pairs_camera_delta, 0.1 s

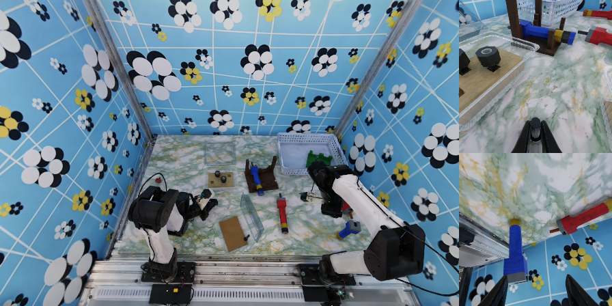R 422 221 773, 50 59 63, 36 -80 47, 62. L -70 233 925, 76 -18 62, 57 63 -53, 9. Camera 896, 0 -64 -77

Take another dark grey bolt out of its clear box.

R: position x=+16 y=+17 z=-22 rotation rx=-6.0 ry=-0.1 rz=-4.0 grip=+1 | L: position x=+0 y=+9 z=+0 rotation rx=+0.3 ry=+0.8 rz=+0.5 grip=-9
